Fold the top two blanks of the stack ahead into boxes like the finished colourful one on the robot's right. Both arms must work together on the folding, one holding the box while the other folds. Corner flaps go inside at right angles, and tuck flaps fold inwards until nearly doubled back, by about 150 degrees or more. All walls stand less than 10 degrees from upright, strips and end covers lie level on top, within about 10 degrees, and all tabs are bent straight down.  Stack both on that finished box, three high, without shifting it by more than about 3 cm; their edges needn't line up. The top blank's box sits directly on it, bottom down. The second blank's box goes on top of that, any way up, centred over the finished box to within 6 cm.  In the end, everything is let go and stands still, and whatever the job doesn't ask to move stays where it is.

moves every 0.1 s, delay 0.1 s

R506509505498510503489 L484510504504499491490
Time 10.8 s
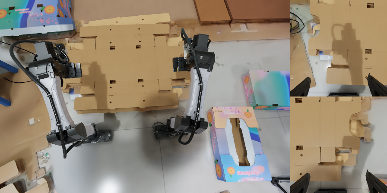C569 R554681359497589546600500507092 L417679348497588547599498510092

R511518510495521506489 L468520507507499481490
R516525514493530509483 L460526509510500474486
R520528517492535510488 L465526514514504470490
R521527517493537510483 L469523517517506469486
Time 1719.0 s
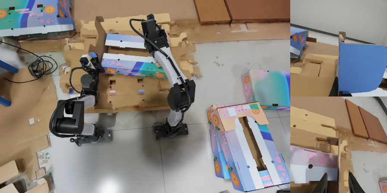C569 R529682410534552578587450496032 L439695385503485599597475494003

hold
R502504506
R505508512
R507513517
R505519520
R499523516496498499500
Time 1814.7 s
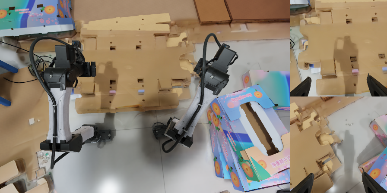C569 R578665346530574560589501454079 L435673352502577563600500498090

R466511517498484500506
R469512516498485500500
R470513514498487500505
R473512511498488500505
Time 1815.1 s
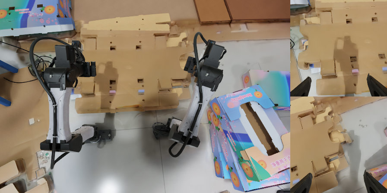C569 R568668352518576563596501472085 L435673352502577563600500498090

R476512510498490500500
R480511508499492500500
R484510507499493500500
R487509505498495500500
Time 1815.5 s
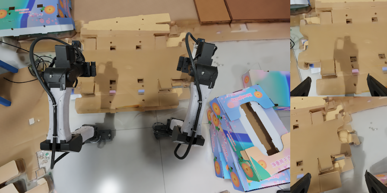C569 R560670355510576564599501484089 L435673352502577563600500498090

R489507504498496500500
R490508504498497500500
R491507503499497500500
R491507503
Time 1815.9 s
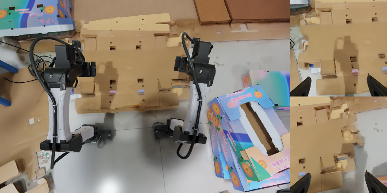C569 R556671356506577563599501490089 L435673352502577563600500498090

R491507503499497500500
R493507502
R496506501
R497506501
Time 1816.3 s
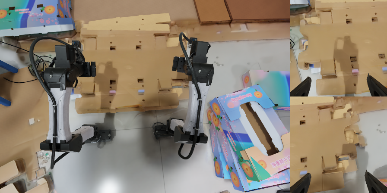C569 R554672357504577563600501493089 L435673352502577563600500498090

R498505501
R498505501
R499505501
R499504500
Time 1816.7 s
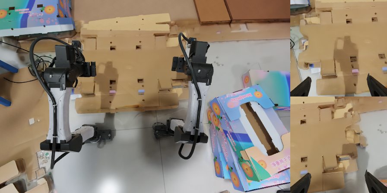C569 R553673357503578563600501494089 L435673352502577563600500498090

hold
hold
hold
hold
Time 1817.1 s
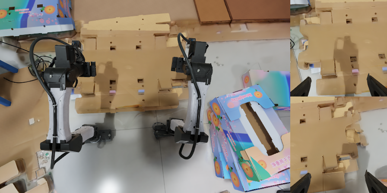C569 R553674357503578562600501493089 L435673352502577563600500498090

hold
hold
hold
hold
hold
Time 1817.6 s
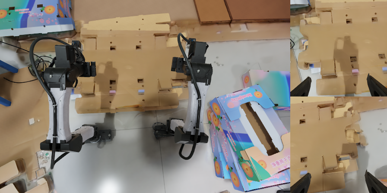C569 R553673357504578563600501493089 L435673352502577563600500498090

hold
hold
hold
hold
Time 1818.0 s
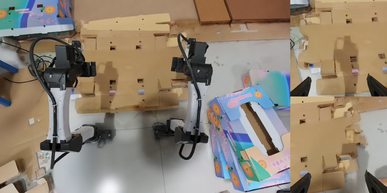C569 R553673357504578563600501493089 L435673352502577563600500498090

hold
hold
hold
hold
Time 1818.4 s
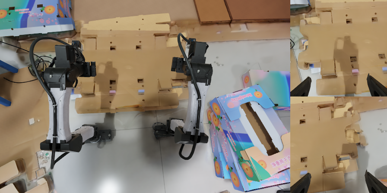C569 R553673357504578563600501493089 L435673352502577563600500498090

done
